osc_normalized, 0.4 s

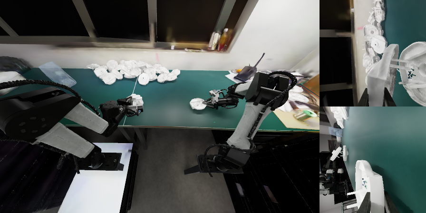R 388 -337 27, 24 87 -42, 8 -45 -89, 19. L 342 191 114, 96 -23 -15, -15 0 -99, 18. Camera -71 -4 557, 62 1 -78, 2 -100 0

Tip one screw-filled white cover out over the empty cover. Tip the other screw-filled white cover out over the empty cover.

[0.000, 0.000, 0.000, 0.000, 0.000, 0.000, 0.67, -0.004, -0.001, 0.000, 0.000, 0.000, 0.000, 0.69]
